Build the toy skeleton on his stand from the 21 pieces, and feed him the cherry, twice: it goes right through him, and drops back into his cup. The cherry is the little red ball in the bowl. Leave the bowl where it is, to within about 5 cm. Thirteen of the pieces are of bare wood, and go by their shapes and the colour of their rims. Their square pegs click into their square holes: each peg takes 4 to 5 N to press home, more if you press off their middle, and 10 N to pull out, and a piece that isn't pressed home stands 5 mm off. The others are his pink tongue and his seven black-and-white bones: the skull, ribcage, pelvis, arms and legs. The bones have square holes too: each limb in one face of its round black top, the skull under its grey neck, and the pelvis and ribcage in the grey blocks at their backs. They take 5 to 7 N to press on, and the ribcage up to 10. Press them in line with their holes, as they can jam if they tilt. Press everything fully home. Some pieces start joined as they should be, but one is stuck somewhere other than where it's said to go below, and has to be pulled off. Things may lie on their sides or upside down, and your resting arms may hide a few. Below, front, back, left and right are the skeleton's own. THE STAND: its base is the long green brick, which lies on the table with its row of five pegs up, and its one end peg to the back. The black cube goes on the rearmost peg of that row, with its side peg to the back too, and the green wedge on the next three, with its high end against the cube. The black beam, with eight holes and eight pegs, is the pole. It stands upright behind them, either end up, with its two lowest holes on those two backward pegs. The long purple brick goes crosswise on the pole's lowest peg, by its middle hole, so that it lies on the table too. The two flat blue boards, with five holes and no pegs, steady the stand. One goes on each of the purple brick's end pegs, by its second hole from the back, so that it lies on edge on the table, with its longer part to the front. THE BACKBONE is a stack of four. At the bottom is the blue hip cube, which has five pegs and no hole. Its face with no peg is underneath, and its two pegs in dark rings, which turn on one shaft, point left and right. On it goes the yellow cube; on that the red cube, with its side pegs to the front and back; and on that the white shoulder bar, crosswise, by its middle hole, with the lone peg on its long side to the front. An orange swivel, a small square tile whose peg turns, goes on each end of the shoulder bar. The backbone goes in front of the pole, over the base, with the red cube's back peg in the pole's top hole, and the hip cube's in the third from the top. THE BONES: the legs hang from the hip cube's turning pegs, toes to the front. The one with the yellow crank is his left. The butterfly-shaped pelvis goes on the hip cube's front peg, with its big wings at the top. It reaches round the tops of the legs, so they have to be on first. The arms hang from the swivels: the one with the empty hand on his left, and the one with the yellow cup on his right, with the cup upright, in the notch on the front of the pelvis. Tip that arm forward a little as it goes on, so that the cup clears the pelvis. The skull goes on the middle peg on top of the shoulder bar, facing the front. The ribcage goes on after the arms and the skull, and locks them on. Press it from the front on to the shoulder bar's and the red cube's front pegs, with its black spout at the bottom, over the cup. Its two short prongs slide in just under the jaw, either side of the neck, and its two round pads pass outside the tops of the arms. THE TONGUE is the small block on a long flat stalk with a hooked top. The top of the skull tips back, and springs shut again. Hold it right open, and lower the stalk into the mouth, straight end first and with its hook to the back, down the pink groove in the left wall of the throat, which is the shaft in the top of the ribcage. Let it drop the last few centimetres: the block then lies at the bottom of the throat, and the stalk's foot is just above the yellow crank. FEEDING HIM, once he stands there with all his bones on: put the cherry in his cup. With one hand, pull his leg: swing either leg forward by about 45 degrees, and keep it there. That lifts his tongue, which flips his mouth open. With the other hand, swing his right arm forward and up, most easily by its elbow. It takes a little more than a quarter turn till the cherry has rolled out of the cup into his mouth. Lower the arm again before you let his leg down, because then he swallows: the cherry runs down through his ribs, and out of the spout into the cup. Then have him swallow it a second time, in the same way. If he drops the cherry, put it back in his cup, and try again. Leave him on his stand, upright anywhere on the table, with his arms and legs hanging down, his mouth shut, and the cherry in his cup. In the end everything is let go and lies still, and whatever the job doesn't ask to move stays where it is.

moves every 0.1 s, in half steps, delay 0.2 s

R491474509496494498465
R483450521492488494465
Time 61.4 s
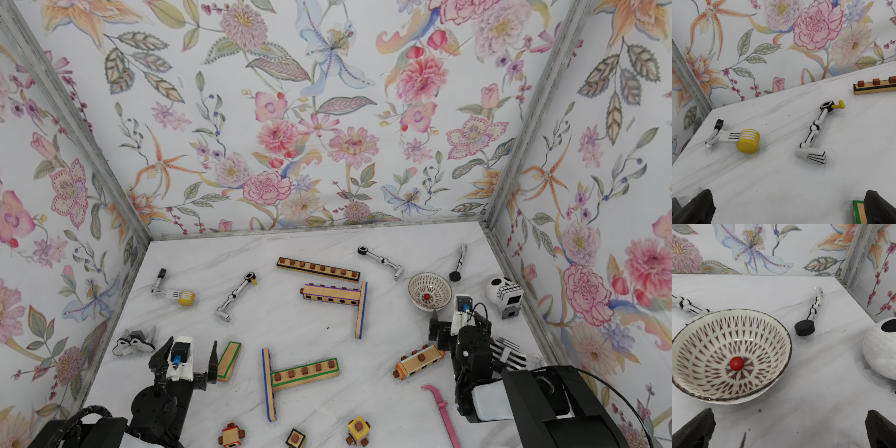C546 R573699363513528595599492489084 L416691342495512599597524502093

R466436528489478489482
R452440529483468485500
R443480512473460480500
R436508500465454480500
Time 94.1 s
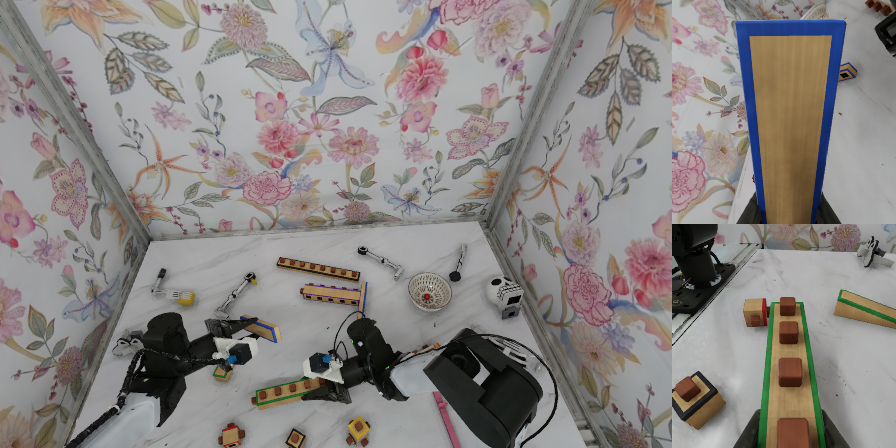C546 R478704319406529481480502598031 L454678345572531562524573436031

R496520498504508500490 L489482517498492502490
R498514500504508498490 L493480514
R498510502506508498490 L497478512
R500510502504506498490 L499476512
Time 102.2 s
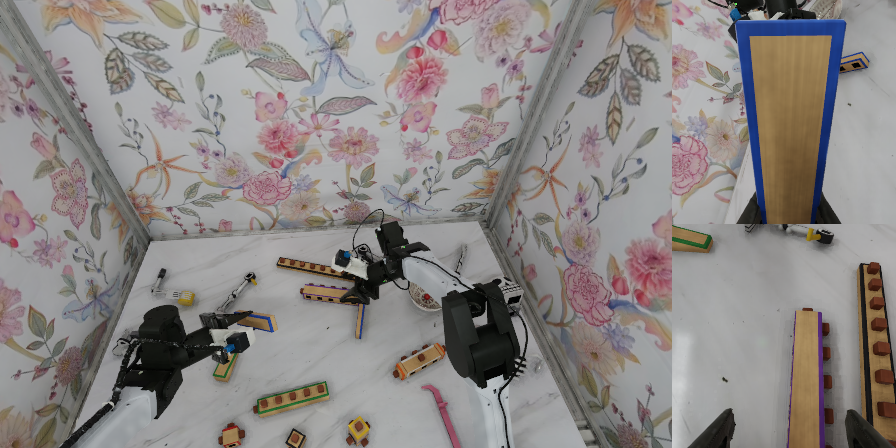C546 R502698383422562509511500599068 L452675347569532564526572436031

R511518521497510488500
R509510515499508490500
R505510512499508492500
R503514508499506492500
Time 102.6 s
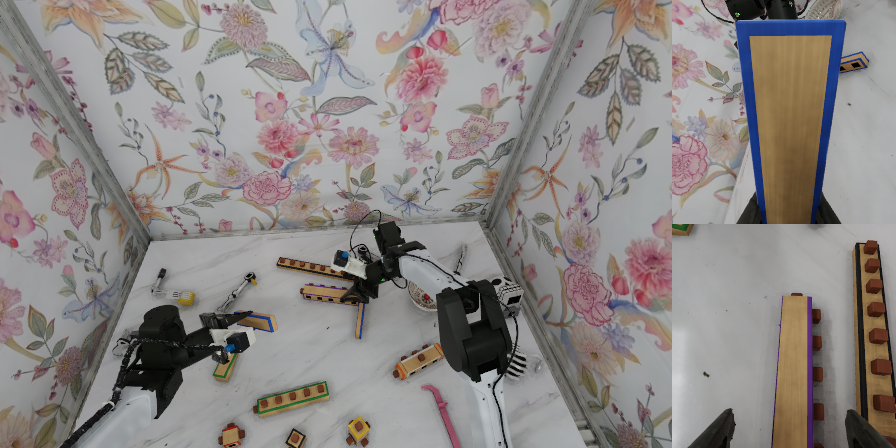C546 R503702385425565510513500599068 L452676347569533564526572436031

R501516508498506494500
R501516510498506494500
R501508510500506494500
R501500510502506496500
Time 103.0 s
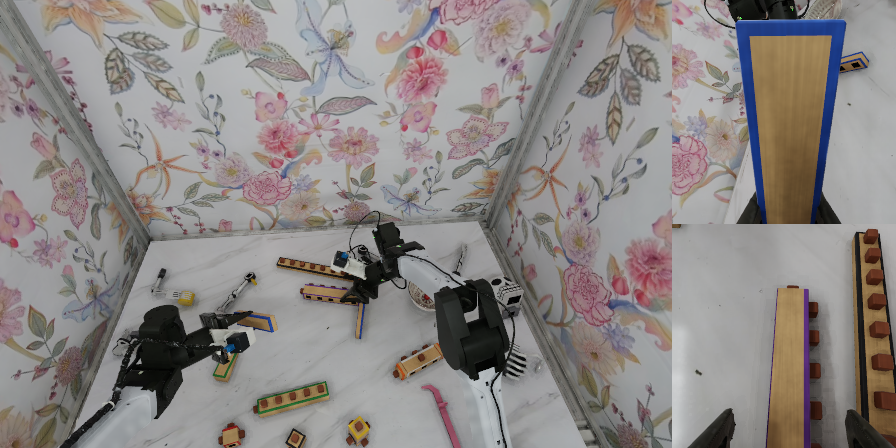C546 R503705386426566509514501599068 L452676347569533564526572436031

R501496510502506496500
R501494508502504496500
R501496508502504496500
R502496506502504496500
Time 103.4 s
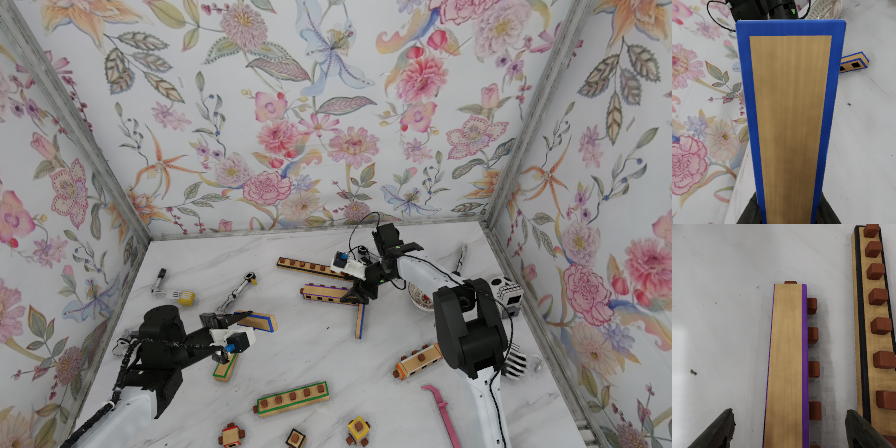C546 R503705386426566510514501599068 L452676347569533564526572436031

R502496506502504496500
R502496506502504496500
R502496506502504496500
R502496506502504496500
R502496506500504496500
R502496504
R500496504
hold
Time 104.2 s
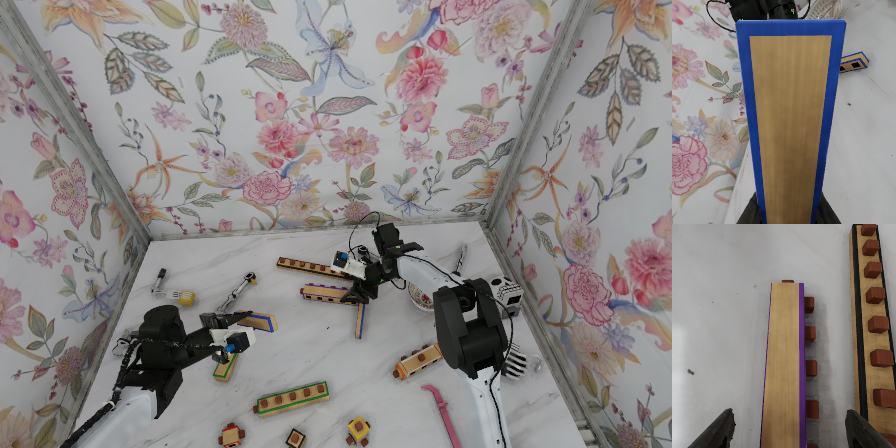C546 R503705387426567511515501599068 L452676347569533564526572436031

hold
R488510503
R474524506
R464536506
R462540506
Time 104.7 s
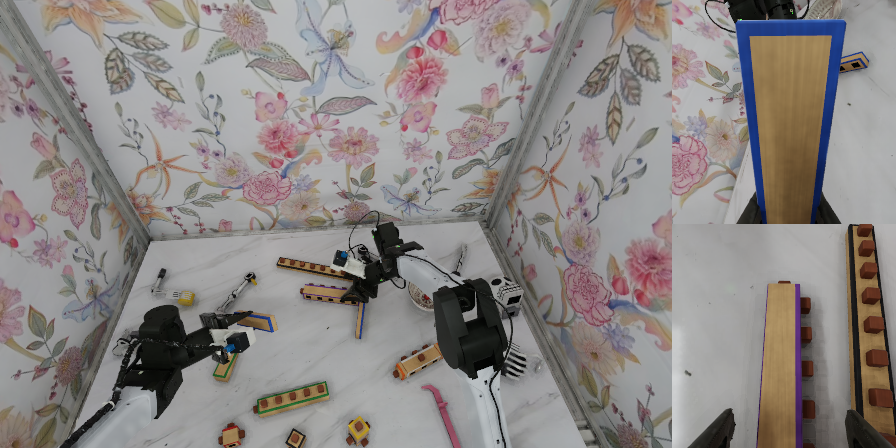C546 R502706388427567511516501599068 L452676347569533564526572436031

R472528506
R477516511
R481508513
R481508511
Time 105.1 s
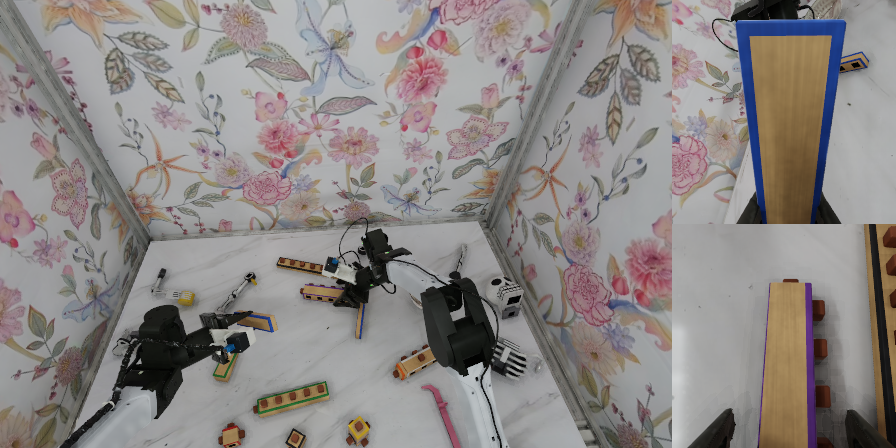C546 R497712387427568510515502599068 L452676347569533564526572436031

R481512509
R484512505
R486512507
R486510507
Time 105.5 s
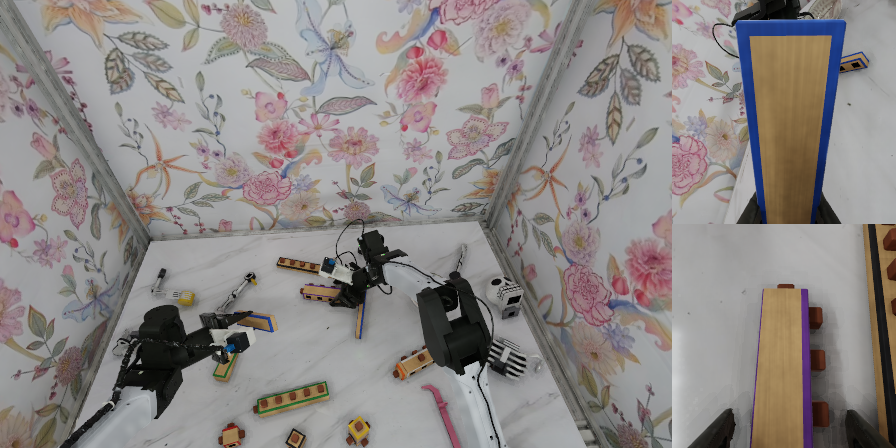C546 R495714388427568510516502599068 L452676347569533564526572436031

R486508507
R488504505
R492502503
R494500504
